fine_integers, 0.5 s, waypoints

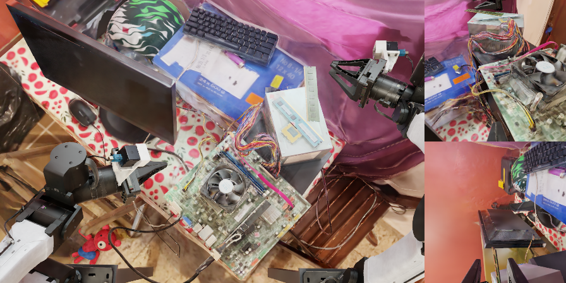R 459 -274 491, 55 81 -22, -15 -16 -98, 26. L 236 98 482, 36 -88 -32, -92 -38 1, 0. Camera 55 -10 1207, 31 1 -95, 2 -100 0
45864,-27376,49134,-17198,5600,-3980,2611,23584,9822,48243,17757,-11731,12590,0

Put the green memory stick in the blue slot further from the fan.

44890,-26857,48546,-15859,3525,-3025,2609,23566,9811,48226,17756,-11738,12574,0
